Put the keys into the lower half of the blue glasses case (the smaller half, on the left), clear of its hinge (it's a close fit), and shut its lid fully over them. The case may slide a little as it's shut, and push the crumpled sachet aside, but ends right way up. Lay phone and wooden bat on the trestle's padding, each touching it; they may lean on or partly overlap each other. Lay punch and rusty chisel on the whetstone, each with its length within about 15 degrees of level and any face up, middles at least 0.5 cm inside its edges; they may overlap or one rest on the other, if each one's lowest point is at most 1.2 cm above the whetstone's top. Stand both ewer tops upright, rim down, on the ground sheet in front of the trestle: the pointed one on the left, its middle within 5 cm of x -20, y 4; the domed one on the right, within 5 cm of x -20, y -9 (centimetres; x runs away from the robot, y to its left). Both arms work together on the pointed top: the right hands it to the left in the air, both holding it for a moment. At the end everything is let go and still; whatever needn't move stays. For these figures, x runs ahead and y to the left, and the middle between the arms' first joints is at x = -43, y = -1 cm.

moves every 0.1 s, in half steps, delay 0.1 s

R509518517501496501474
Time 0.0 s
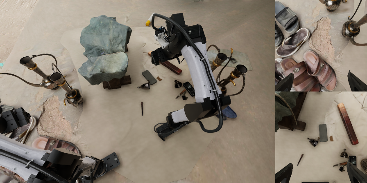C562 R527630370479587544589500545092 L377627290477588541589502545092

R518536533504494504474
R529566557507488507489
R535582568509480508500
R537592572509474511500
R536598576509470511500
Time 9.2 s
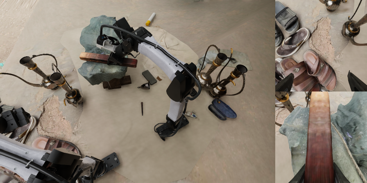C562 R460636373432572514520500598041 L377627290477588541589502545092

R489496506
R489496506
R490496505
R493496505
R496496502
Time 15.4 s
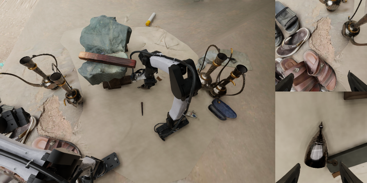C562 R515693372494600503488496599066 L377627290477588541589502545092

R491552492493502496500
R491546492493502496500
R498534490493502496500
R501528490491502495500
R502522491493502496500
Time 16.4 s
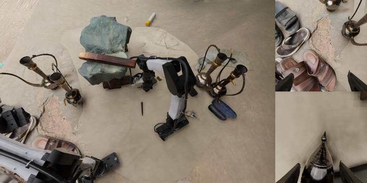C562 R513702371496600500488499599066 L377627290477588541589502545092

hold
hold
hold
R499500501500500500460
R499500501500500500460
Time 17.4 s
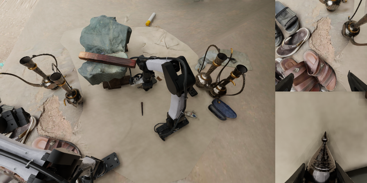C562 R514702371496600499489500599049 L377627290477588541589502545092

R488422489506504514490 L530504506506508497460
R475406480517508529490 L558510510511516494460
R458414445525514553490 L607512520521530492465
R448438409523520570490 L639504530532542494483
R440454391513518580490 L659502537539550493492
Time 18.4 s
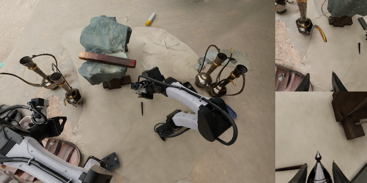C562 R498682348436574521508480598024 L420637295515575565597477503036

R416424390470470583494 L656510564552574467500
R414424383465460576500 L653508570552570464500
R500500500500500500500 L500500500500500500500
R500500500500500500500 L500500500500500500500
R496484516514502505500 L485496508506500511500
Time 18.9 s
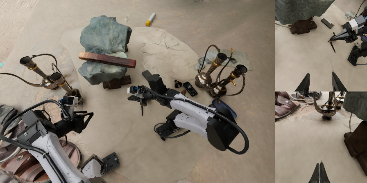C562 R485673335411545507503490599000 L441643304549557566587465465036

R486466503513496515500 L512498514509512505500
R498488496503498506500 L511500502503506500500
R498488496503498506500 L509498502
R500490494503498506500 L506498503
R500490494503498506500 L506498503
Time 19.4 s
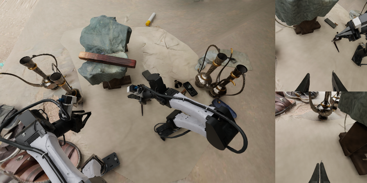C562 R484672338410543510504485599000 L440643305547558566588469464036

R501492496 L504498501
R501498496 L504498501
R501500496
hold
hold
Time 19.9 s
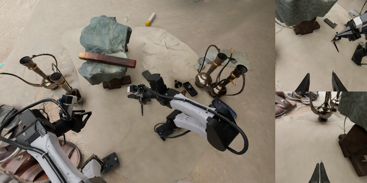C562 R484671337409541510504484599000 L440643305548558566588470463036

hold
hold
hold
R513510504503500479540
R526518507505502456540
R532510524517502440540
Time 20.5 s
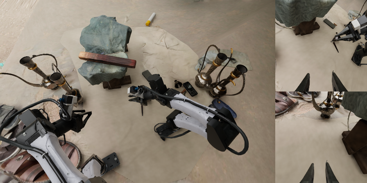C562 R486674335413549506502490599029 L440643305548557566588470462036

R533498541530500432524
R542508546534500422513
R547514549535500418500
R552516553535500415500
R553516554533502414500
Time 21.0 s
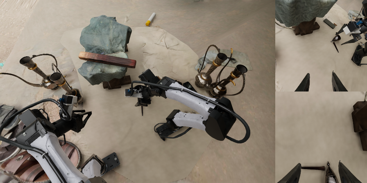C562 R496678335447584507492487599063 L440643305548557566588470462036

R556516554533502414500
R556514554533502414500
R557510553530502414500
R555508553532504415500
R545502549530504432500
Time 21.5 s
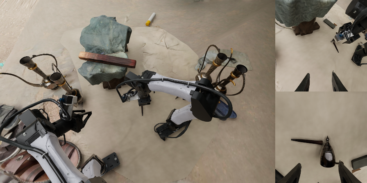C562 R507684339502599514480487597063 L440643305548557566588470462036

R532498545527502446500
R517488537523502466500
R504484531519500482500
R500484524514500491500
R498486520511498494500
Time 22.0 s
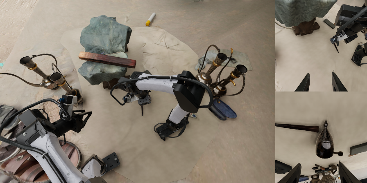C562 R513685343529593522477484596063 L440643305548557566588470462036

R498486517508498494500
R496488516508498494500
R498490511507498495500
R499496507
R500498503
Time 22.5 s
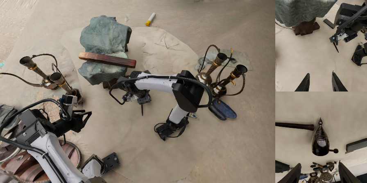C562 R513684345531592526477481595063 L440643305548557566588470462036

hold
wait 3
R506520503
R510540507
R520564508
R533582506495498493500
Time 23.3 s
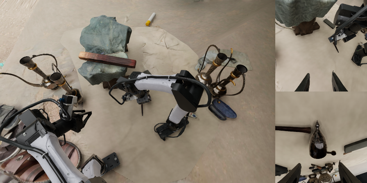C562 R511686346529592528477478595063 L440643305548557566588470462036

R536574506494498492500
R534560504494496492500
R528544502497496494500
R527538500497498494500
R523528499497498494500
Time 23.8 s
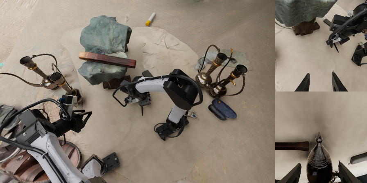C562 R514698348529591528476479595063 L440643305548557566588470462036

R521520498496500496500
R518512498
R517512496
R517512496
R517512496
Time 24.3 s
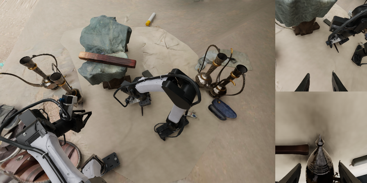C562 R515699348530591527475480595063 L440643305548557566588470462036

R513508495
R506504497
hold
hold
hold
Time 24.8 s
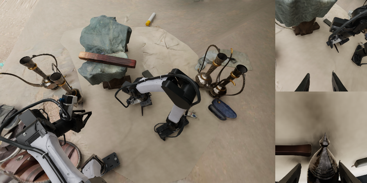C562 R517701348532591526475481595063 L440643305548557566588470462036

hold
R499500499500500500460
R499500499500500500460
R499500499500500500460
R499500499500500500460
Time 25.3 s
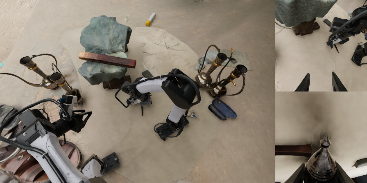C562 R517701348532591526475481595049 L440643305548557566588470462036

R499500499500500500460
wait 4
R500470500
R500442500
R476414497498498523490
R445398495496498548490
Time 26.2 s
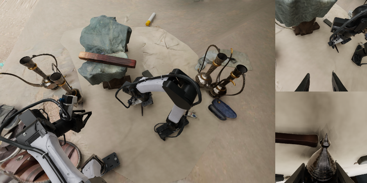C562 R519697346535591524474485595049 L440643305548557566588470462036

R427408479487496573490
R421428465478494583490
R417442454471490588490
R414448446468486590490
R418452435466484591490
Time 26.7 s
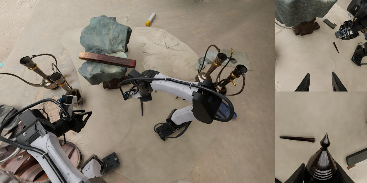C562 R506682343489598518483480597049 L440643305548557566588470462036

R419450431466484591490
R418446430464482592490 L523496508502508504500
R419442428463482594490 L546492518503514508500
R422438425461484592490 L583486528502524513500
R426434421459484592490 L605484534495528514500
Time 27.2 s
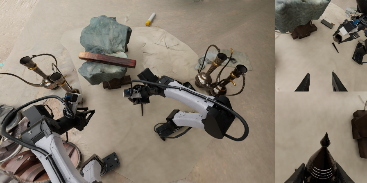C562 R490675335434575503486485598049 L446641308551557564585478452036

R443442429459484577490 L602488531491524513500
R462454432459484557490 L583490533489516515500
R471464440464486545490 L552486529493506513500
R472464447466488542490 L531484528495500512500
R474468452469488540490 L508486521496494507500
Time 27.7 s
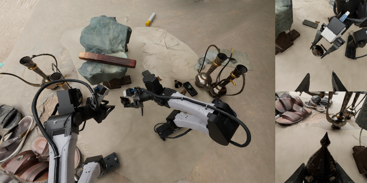C562 R477666327406534491486489598049 L468639313559563550573485433036

R474474454468488535490 L497486519500494506500
R486494465468490517490 L492486514502492504500
R498510476472494501490 L493484513503494503500
R501504487483496498490 L493484513503496503500
R500496489492496500490 L492484512
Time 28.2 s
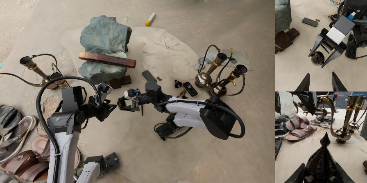C562 R473663321402514484484498599049 L469640314557565550574485434036

R498494490 L495488509
R500494492 L496494504
R500494494 L497496503
R498494496
R499496499
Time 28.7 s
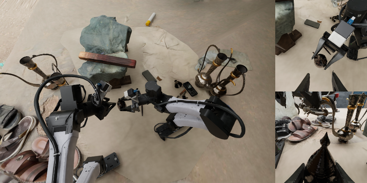C562 R473663320402514483483502598049 L468638315556565551575487435036

R499496499
hold
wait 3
L510514509498500496500
L521526519497500492500
L528540520494500492500
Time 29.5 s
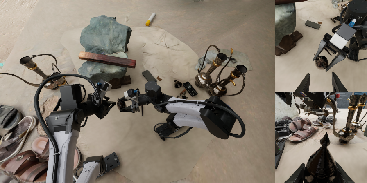C562 R472662320403513482482502598049 L469637317556563553575489434036

L532558513487500491500
L529558510486498492500
L524554509486498495500
L520550508489498498500
L519546506490498499500
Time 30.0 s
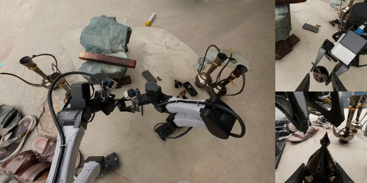C562 R472662320403513482482502598049 L474642322559561552574485434036

L511540500490498499500
L507534495490498499500
L503530494492498500500
L503528494493500502500
L502528491493500502495
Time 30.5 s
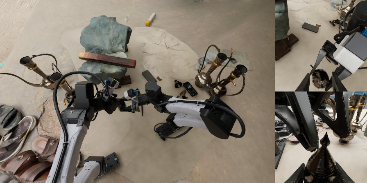C562 R472662320403513482482502598049 L476644324559561552574484435036

L502526491494500500495
L503520494496500502492
L501510496497500500492
L501502499500500500492
L500502500500500500492
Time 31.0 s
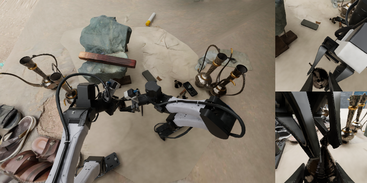C562 R472662320403513482482502598049 L476647323559563550574482436024

L500500500500500500492
L503500497499502499492
L501500499499502499495
L501500499500502500495
L501500499500502500506
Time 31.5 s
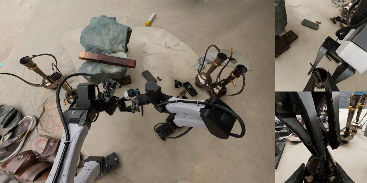C562 R472662320403513482482502598049 L476647323558563551575483436019

hold
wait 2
R500498500501500501527
R501498501501500501527
R500500500500500500522
L501496501
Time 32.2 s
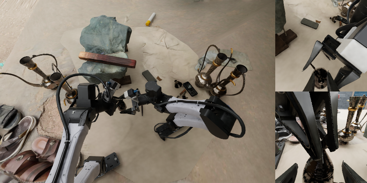C562 R472662320402512482482501598075 L476648322559564550574482436019

L500494503
L499496501
R527498506 L499496501
R553494511 L500496503
R578492515497506494500 L499496501
R590498509493508490500 L499496501
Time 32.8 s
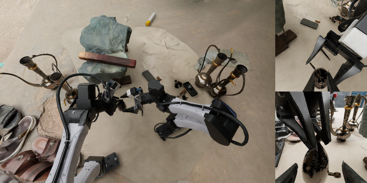C562 R478662322402515486486504599075 L476648322559564550574482435019

R568504506485520481500 L499496501
R543506507481530474500 L499496501
R526516516475542466500 L492524500506498503500
R521528530470554456500 L484554499509498508500
R521538536464562451500 L477592490509500514500
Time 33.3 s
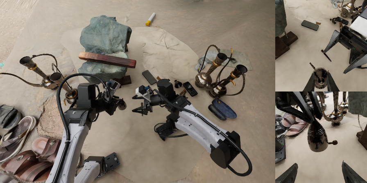C562 R491665322406533499506520598075 L476649323559562552574484434019

R524540541462568449500 L468608490509498519500
R529542546462572449460 L460610490509496519500
R530546547461576448460 L457608490509496519500
R532548545460576446477 L453600489505496515500
R532546543462576446495 L451594488502498513500
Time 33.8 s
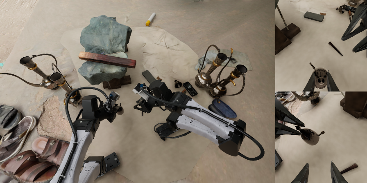C562 R495672324426566515547533582035 L471669322554562557575496433019

R531544540464576448500 L458580489499500507500
R533540535465574449500 L471570487
R533538533464574451500 L485552489
R531538528464572451500 L494544489
R526536524465570452500 L498530490
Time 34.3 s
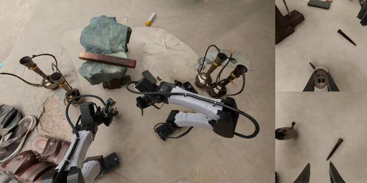C562 R501681328466593516586524545031 L464683322551563558575501434019

R526536522467568453500 L498520490
R525530520474558460500 L498512493
R522526517480550468500 L498510493
R516516512489534479500 L498512493
R513510509495522487500 L498512493
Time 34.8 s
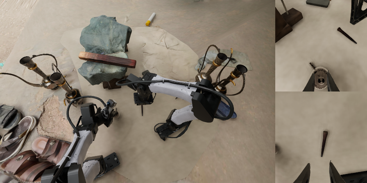C562 R504686330496600503599503511031 L464685321551563558574501433019

R512506508498514493500 L497510494
R513506507498510493500 L497506497
R512506505498508493500 L500506497
R512506505498506493500 L500506497
R507506504500506494500 L500504497
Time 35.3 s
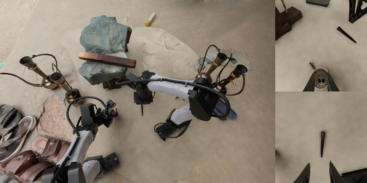C562 R505686331499600501600501505031 L464685321552563558575500433019

R506504503 L500504497
R504502501 L500504497
L500504497
L499504499
L499504499
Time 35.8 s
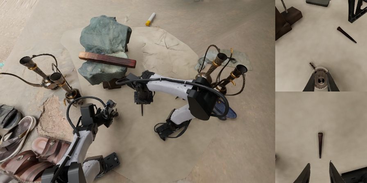C562 R506687331501600502600499503031 L464685321552563558575500433019

L499504499
R500530497 L499504499499498501526
R498560496 L499504499499498501526
R504584490 L499500501499498501514
R512592484495498493500 L499494504
R512574484497498494500 L499492504
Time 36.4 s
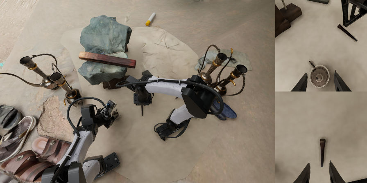C562 R504695332499600502600501502031 L464687320551565557575499434044

R514558485 L500492506
R512534487 L488474492
R509522487 L475456477
R508514488 L459426468510502501500
R507514490 L451404471519508503500
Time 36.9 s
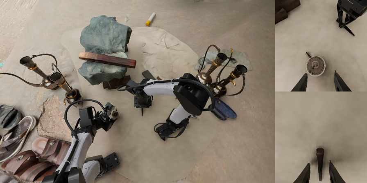C562 R505703332501600502600499501031 L461687314550569553577492437044

R508512488 L438390462519514506500
R508512488 L430384455517518511500
R507510490 L429386462523522516500
R500504494 L431396472528526520500
R501504496 L444422481525526520500
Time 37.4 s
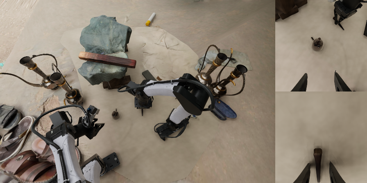C562 R506704331502600502600498502031 L447669300550572548579485440044

R501504496 L454440491525524520500
R501504496 L473462500522518517500
R501504496 L485476505520514513500
R501504496 L493484507514508508500
R501504496 L495484509512506505500
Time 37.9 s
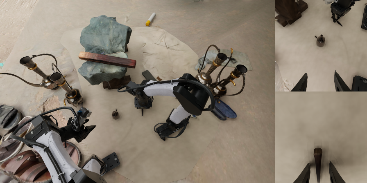C562 R506704331502600502600498502031 L441662297549572549574495433044

R501504496 L496484507509504502500
R501504496 L496484507509502502500
R501504496 L498488509507500501500
R501504496 L500492506
R501504496 L500494503
